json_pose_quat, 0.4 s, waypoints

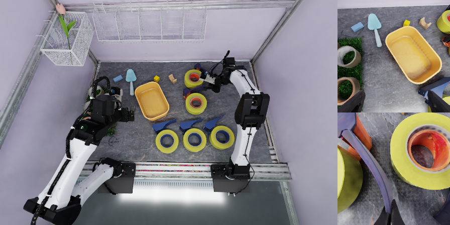R 494 -206 55, 15 54 -83, 97 -24 2, 3. L 277 231 224, 67 -13 -73, -12 -99 7, 90. Camera 0 0 851, 38 3 -93, 2 -100 -3
{"right": {"position": [0.494, -0.206, 0.055], "rotation": [0.172, -0.752, -0.590, -0.238], "gripper": 0.003}, "left": {"position": [0.277, 0.231, 0.224], "rotation": [0.052, 0.930, -0.042, 0.362], "gripper": 0.090}}

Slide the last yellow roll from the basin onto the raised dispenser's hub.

{"right": {"position": [0.485, -0.204, 0.039], "rotation": [0.192, -0.747, -0.592, -0.233], "gripper": 0.000}, "left": {"position": [0.266, 0.284, 0.234], "rotation": [0.070, 0.897, -0.152, 0.408], "gripper": 0.091}}
